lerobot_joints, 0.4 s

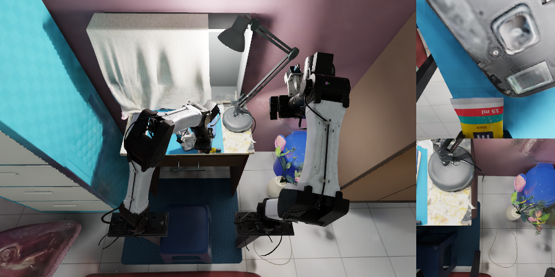R joints -12 78 98 -83 -5 -12, 283 -272 311, 47 0 -88, 2 -100 1, 93. L joints -35 120 84 -51 12 -116, 308 -23 17, -7 -19 -98, 99 -16 -4, 27. Camera -151 -13 856, 52 -1 -85, -1 -100 1
{"right_j1.pos": -11.9, "right_j2.pos": 77.8, "right_j3.pos": 98.4, "right_j4.pos": -83.0, "right_j5.pos": -5.3, "right_j6.pos": -12.1, "right_grip.pos": 98, "left_j1.pos": -34.6, "left_j2.pos": 120.1, "left_j3.pos": 83.7, "left_j4.pos": -51.0, "left_j5.pos": 11.5, "left_j6.pos": -116.5, "left_grip.pos": 29}

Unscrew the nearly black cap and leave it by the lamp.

{"right_j1.pos": -11.1, "right_j2.pos": 76.4, "right_j3.pos": 93.1, "right_j4.pos": -81.2, "right_j5.pos": -14.5, "right_j6.pos": -4.3, "right_grip.pos": 89, "left_j1.pos": -33.6, "left_j2.pos": 116.1, "left_j3.pos": 89.5, "left_j4.pos": -60.5, "left_j5.pos": 11.1, "left_j6.pos": -113.5, "left_grip.pos": 0}
